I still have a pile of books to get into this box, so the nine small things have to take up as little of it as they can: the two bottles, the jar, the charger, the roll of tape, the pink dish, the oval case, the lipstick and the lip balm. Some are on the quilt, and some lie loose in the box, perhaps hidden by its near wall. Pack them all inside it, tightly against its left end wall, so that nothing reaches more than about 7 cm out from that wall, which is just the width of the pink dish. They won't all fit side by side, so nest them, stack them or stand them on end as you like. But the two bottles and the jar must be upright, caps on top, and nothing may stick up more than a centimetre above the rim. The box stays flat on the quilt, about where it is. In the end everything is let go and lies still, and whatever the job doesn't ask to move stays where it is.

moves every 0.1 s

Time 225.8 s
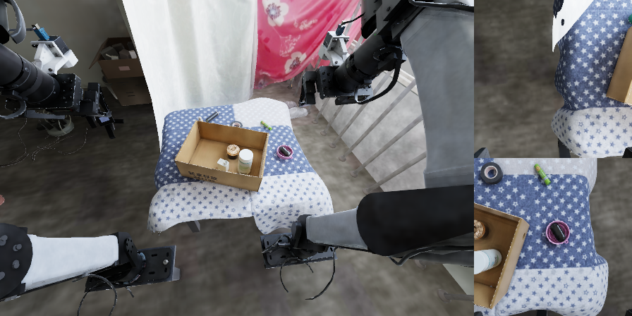C554 R557569337496588547600499510095 L419572322495590544599500511095

L507505507501501501500
L513509513502502501500
L521515522504504501500
L523515528507504501500
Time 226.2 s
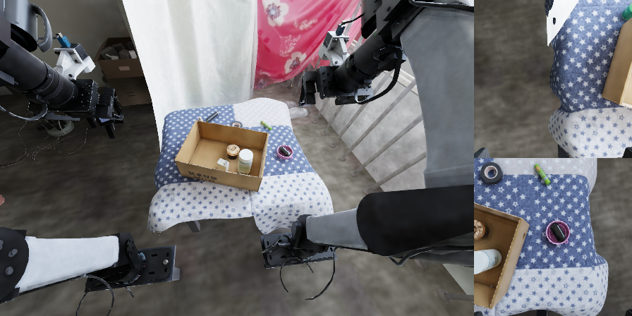C554 R557569337496588547600499510095 L424577326497590543600500505095

L522512530509503502500
L522509532511504502500
L522508535512504502500
L523509537513505501500
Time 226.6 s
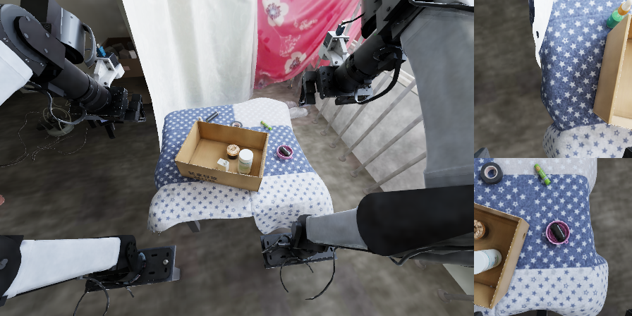C554 R557569337496588547600499510095 L433583334500588548600502498095

L515504529511503501500
R499502501 L515505531510504501500
R498503501499499501500 L519507534510506501500
R496504502499498501500 L525514538510509500500
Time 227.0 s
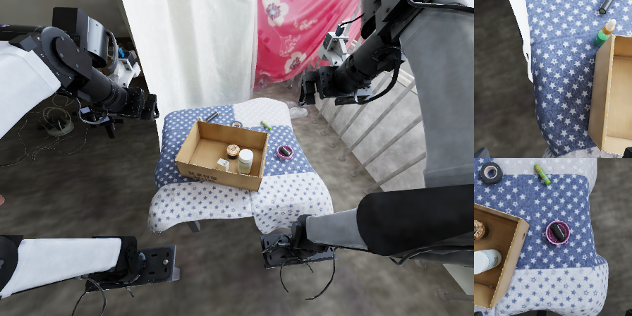C554 R557569338496588547600499510095 L439586342502584555600503491095

R496503501 L519511529508507500500
R496509506499497501500 L518507531509507500500
R495514511499496501500 L521503535510509500500
R494518515499495501500 L528507540511511500500
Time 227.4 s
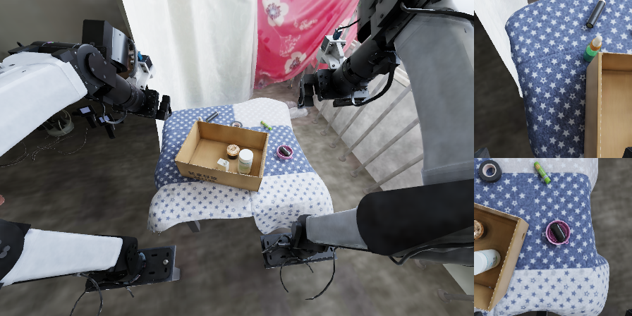C554 R557571338496589546600500510095 L444589349505581559599504486095

R494513513500495501500 L522507530508509500500
R493516519500494501500 L522507531508510500500
R491521525501492501500 L523504534509511500500
R490529530500490501500 L528506540509513500500
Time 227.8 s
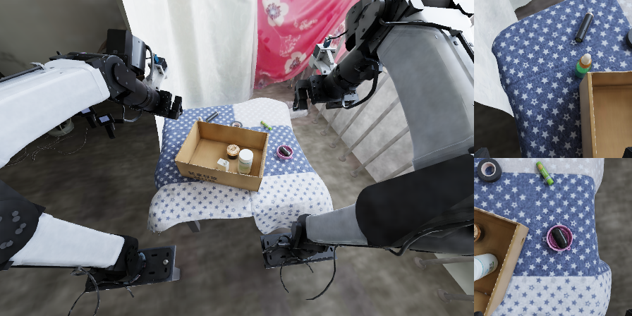C554 R556576343494589545599500513095 L450594358509578562597506478095

R489533534500488501500 L530509541508514500500
R489531536501487501500 L530505542509514500500
R489530537503486501500 L530500543510514500500
R490520528503489501500 L523494535509511500500
